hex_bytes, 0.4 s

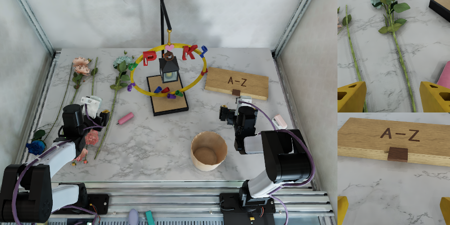R 299 892 536, 11 45 88, 99 -3 -10, 93. L -276 851 502, 21 50 84, 95 10 -29, 52. Camera 950, 1 87 50, 100 -1 0

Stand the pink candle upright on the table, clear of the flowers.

8008008008008008000007CB9897F753D78CA93796
